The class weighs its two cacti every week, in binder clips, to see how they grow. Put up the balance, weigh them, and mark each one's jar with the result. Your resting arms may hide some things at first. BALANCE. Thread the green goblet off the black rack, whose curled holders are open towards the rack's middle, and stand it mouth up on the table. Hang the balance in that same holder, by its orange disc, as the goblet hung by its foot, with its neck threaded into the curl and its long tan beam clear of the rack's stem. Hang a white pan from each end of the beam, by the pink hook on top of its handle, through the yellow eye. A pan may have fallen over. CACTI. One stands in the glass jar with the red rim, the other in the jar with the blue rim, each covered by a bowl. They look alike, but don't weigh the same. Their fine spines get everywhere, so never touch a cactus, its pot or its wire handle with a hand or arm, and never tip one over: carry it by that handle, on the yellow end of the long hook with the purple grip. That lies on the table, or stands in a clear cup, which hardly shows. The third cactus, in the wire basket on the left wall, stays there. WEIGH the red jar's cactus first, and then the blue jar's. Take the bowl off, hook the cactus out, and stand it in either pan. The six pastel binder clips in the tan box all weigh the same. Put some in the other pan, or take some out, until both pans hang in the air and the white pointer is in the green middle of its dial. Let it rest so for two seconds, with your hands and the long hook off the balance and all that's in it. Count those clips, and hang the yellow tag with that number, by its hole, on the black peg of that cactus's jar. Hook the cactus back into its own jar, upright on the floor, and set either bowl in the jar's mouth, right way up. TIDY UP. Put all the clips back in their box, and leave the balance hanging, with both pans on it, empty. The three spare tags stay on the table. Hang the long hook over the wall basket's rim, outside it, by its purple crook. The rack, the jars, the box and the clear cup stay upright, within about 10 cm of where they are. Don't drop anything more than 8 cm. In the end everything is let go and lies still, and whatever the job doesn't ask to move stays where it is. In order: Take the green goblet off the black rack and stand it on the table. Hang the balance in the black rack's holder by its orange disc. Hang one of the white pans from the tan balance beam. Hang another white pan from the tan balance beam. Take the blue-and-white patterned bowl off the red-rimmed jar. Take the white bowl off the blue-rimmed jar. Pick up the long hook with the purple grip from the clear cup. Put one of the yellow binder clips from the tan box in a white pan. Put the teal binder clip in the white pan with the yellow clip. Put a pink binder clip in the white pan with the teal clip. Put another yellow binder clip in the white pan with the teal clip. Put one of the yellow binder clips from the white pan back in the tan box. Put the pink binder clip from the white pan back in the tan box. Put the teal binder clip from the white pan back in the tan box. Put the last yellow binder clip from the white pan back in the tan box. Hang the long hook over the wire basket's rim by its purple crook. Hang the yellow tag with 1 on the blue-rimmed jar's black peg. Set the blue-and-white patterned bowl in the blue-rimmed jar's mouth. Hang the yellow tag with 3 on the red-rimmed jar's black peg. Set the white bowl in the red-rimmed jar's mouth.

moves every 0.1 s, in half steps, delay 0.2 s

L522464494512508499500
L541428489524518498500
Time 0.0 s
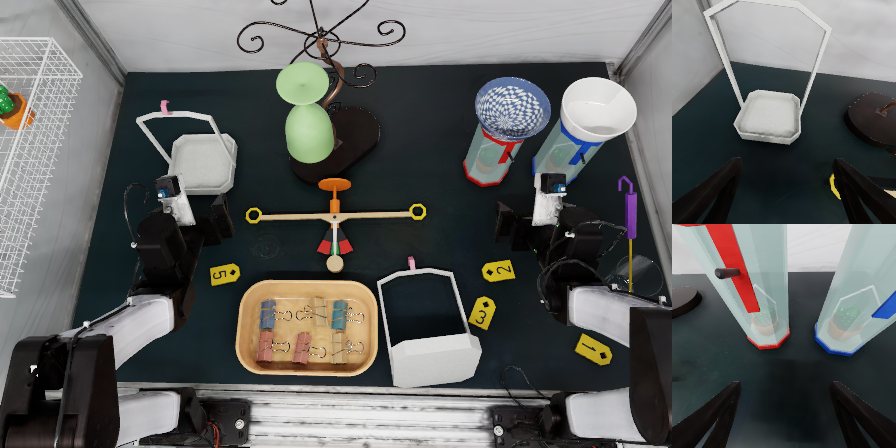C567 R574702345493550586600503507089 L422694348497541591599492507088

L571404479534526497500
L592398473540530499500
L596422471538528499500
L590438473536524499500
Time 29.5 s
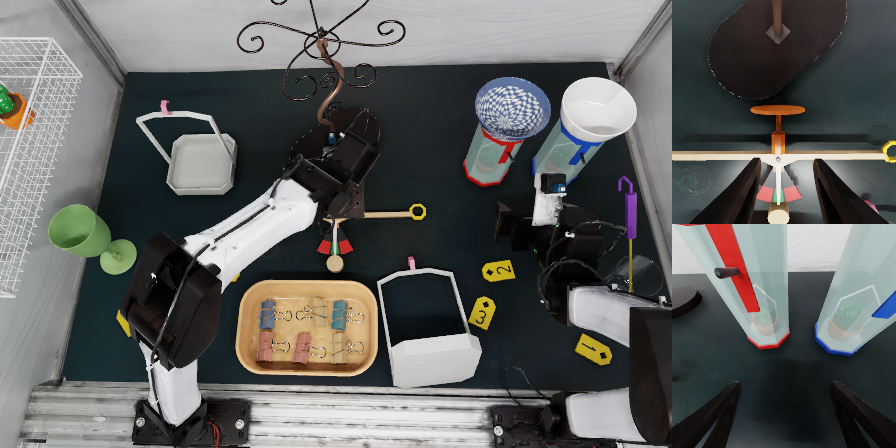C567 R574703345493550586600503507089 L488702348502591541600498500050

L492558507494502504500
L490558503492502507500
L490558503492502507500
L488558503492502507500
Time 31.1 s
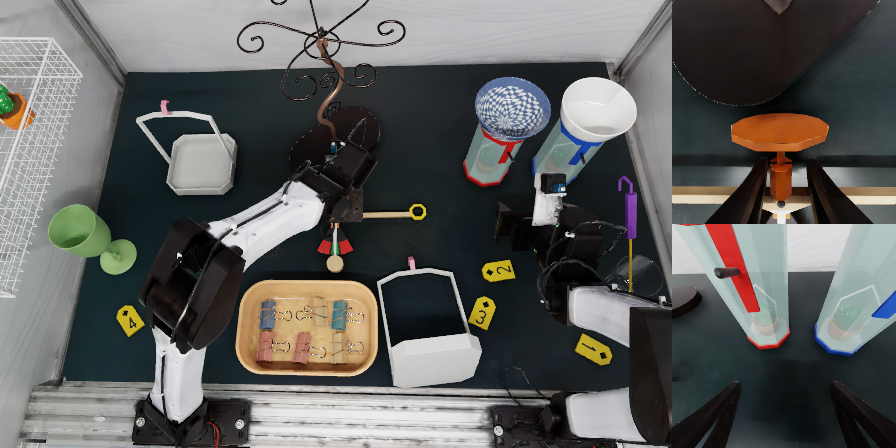C567 R574703345493550586600503507089 L487713351500592539600500498027

L502498500500500498485
L502498500500500498488
L502498500500500498492
L502498500500500498493
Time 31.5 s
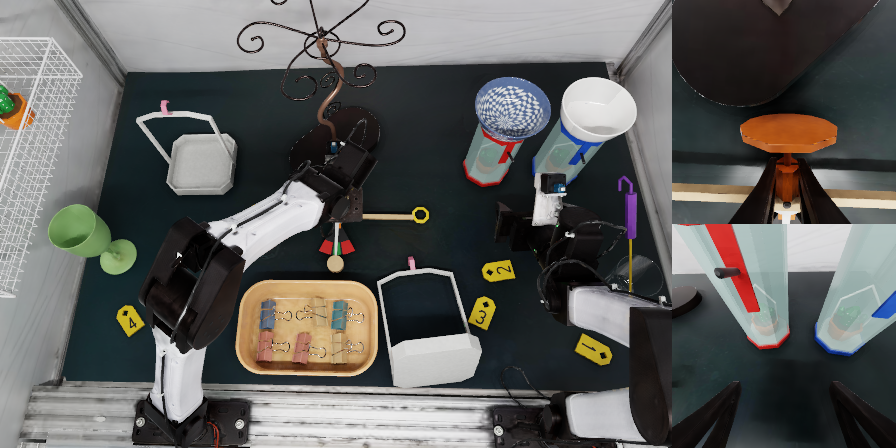C567 R574703345493550586600503507089 L487713351500592539600500498018

L502498500500500498493
hold
hold
hold
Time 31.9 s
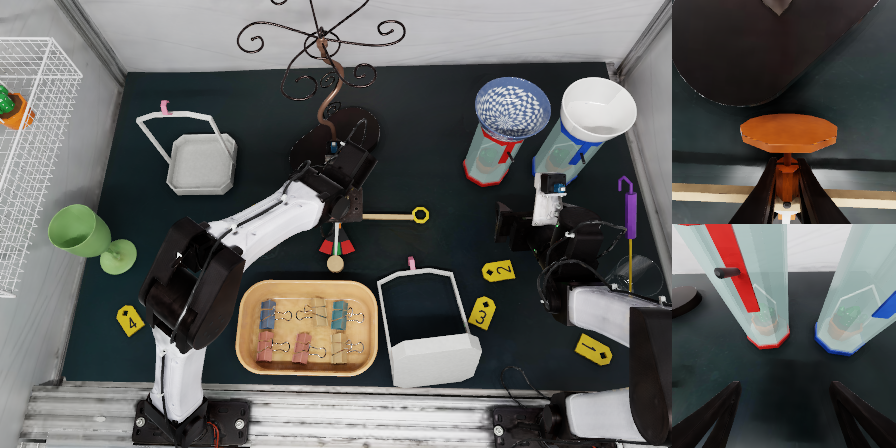C567 R574703345493550586600503507089 L487713351500592539600500498018

L500474500
L500450500
L500430500504500500490
L500410500508500499490
L502392504522500498490
L503376508536500497490
L501370512550500498490
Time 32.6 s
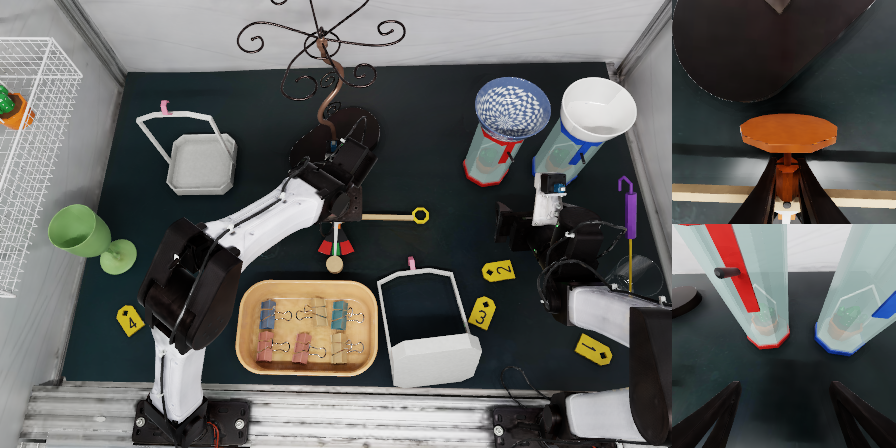C567 R574703345493550586600503507089 L486709350500593537600501498018

L503378508558500500490
L505388510564500501490
L505390516568500499490
L506392524564498497490
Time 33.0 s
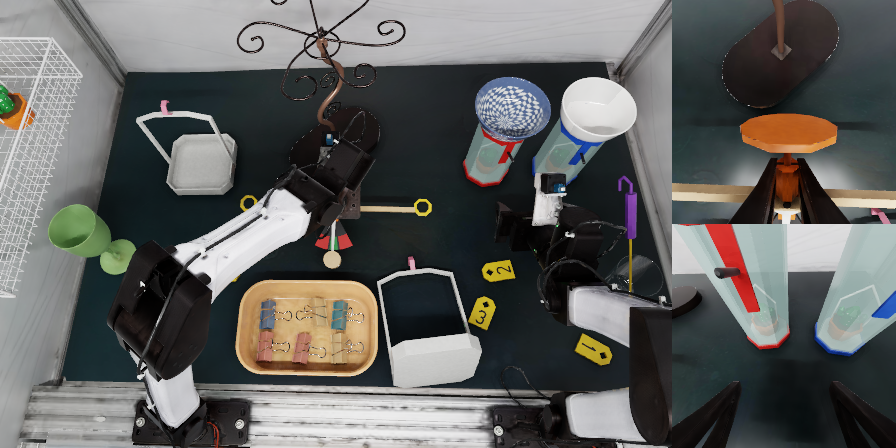C567 R574703345493550586600503507089 L486697348502584554600500496018

L506392528560496496490
L506394530556496494490
L506400524554496494490
L505392518558496494490
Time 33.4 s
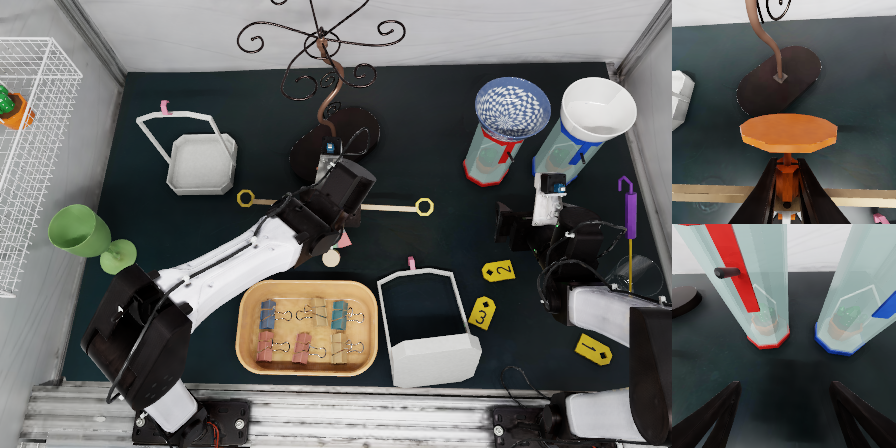C567 R574703345493550586600503507089 L487690349503571571600502494018

L505382514564496493490
L507370510572496493490
L507360510575494490490
L511352507579492488490
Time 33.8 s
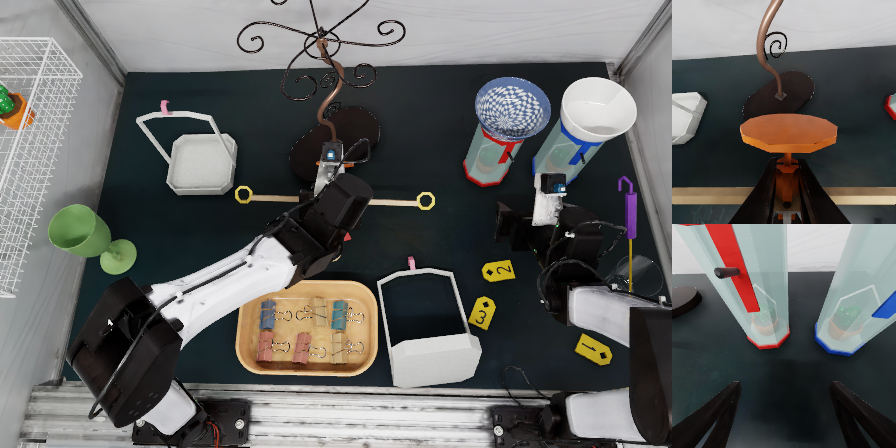C567 R574703345493550586600503507089 L487684348504556583600505492018

L512346503579492484490
L516334497579490482490
L510352497563490481490
L512346495563488479490
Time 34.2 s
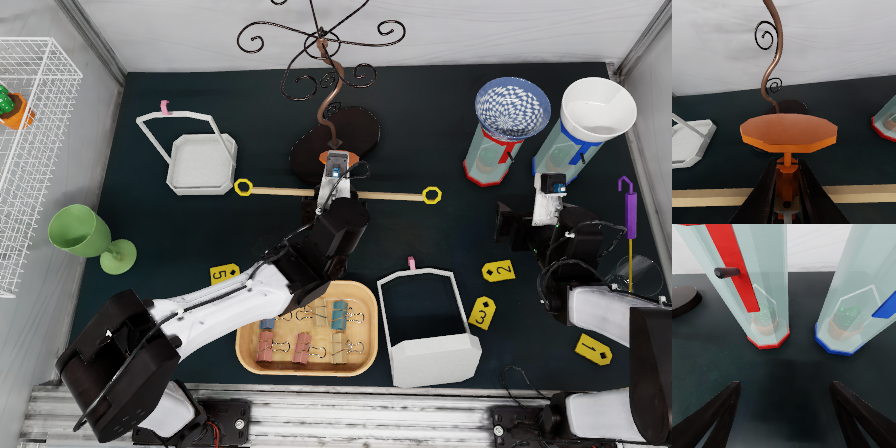C567 R574703345493550586600503507089 L490675347506531595599509491018

L512342493565488479490
L517338489569488481490
L517356489561490483490
L511374489553490484490
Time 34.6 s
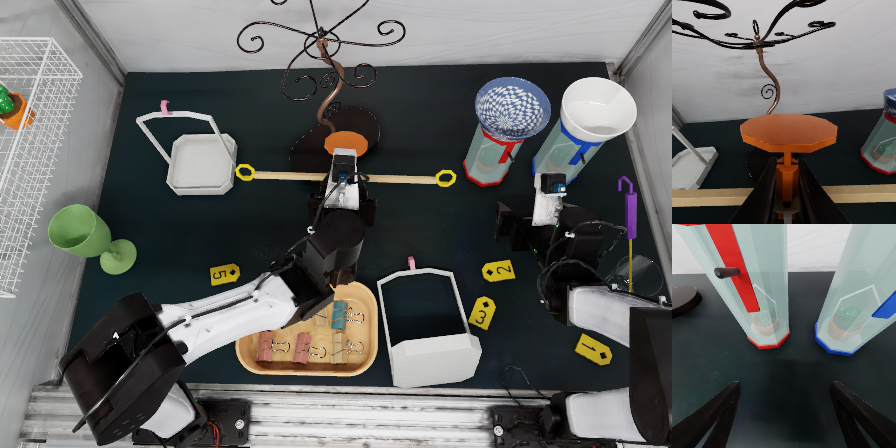C567 R574703345493550586600503507089 L495658347506502600600507494018

L507376491547492482490
L507372489547494480490
L503392490539496481490
L501416488529498482490
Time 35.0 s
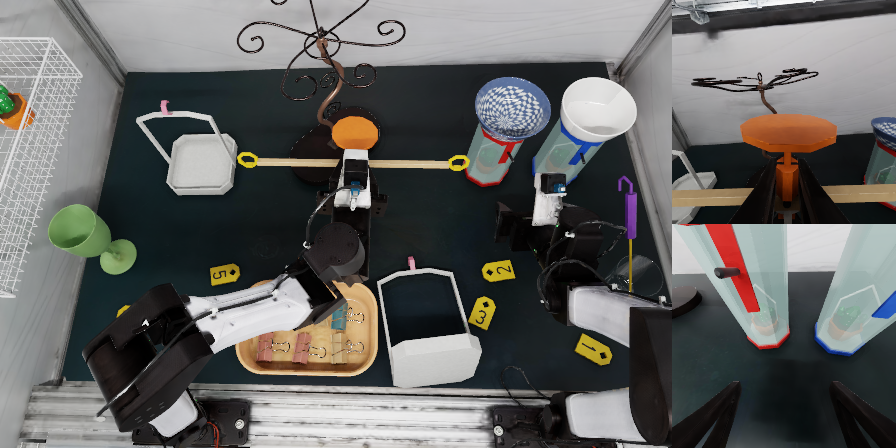C567 R574703345493550586600503507089 L497649348504486599600508497018

L499438488519498485490
L501446490515500485490
L501450490513500485490
L501454492511500485490
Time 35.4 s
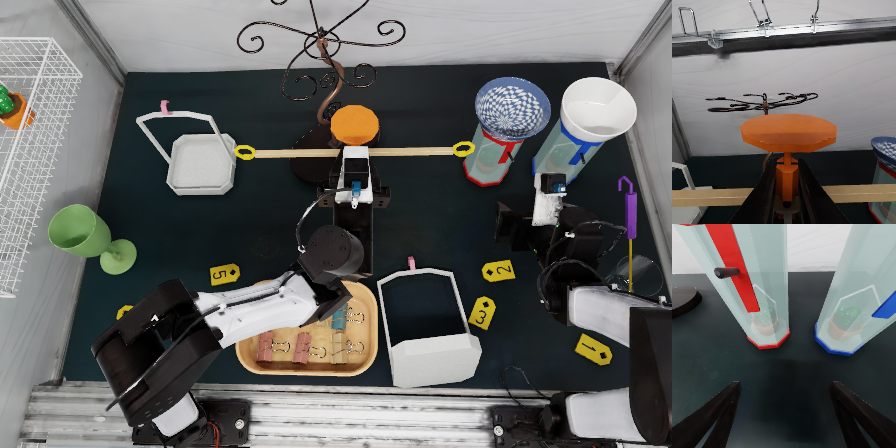C567 R574703345493550586600503507089 L497645347503479598600507499018

L501460492509500487490
L498474494505500492490
L496488496
L496494498
